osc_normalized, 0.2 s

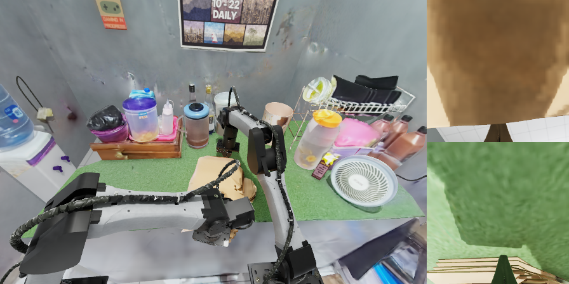R 454 -189 28, -10 6 -99, -27 -96 -3, 0. L 116 -99 43, 15 -3 -99, -29 -96 -1, 0. Camera -83 -65 637, 73 -8 -67, -8 -100 4

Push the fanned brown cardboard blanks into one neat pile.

[-0.020, 0.004, -0.006, 0.000, 0.022, 0.010, 1.00, 0.000, 0.000, 0.000, 0.000, 0.000, 0.000, 1.00]
